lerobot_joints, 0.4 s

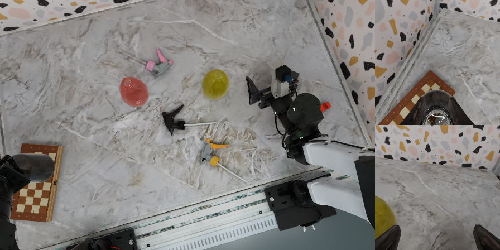R joints 1 86 11 59 -3 -5, 357 -286 96, 96 8 -27, 10 -99 6, 92. L joints 22 56 44 -29 0 1, 285 416 196, 71 27 -65, 36 -93 1, 29. Camera 155 0 764, 17 -4 -98, -27 -96 0
{"right_j1.pos": 1.4, "right_j2.pos": 86.3, "right_j3.pos": 11.4, "right_j4.pos": 59.0, "right_j5.pos": -3.3, "right_j6.pos": -5.0, "right_grip.pos": 100, "left_j1.pos": 22.2, "left_j2.pos": 55.5, "left_j3.pos": 43.9, "left_j4.pos": -29.1, "left_j5.pos": 0.3, "left_j6.pos": 0.5, "left_grip.pos": 31}

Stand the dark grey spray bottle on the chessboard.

{"right_j1.pos": 1.4, "right_j2.pos": 86.3, "right_j3.pos": 11.4, "right_j4.pos": 59.0, "right_j5.pos": -3.3, "right_j6.pos": -5.0, "right_grip.pos": 100, "left_j1.pos": 25.9, "left_j2.pos": 59.9, "left_j3.pos": 44.1, "left_j4.pos": -23.3, "left_j5.pos": -0.7, "left_j6.pos": -0.1, "left_grip.pos": 23}
